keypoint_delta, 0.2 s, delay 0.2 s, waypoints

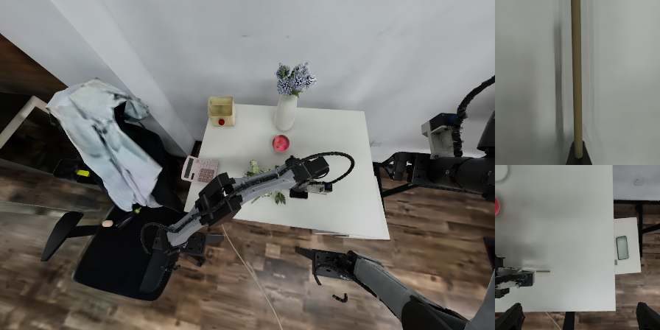R 370 419 159, 7 89 46, 99 0 -14, 93. L 174 715 175, 26 96 -3, -16 1 -99, 1. Camera 741, -6 92 39, 100 7 0

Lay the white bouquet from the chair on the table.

R500500499496501502505500502 L504508496501500501501501492
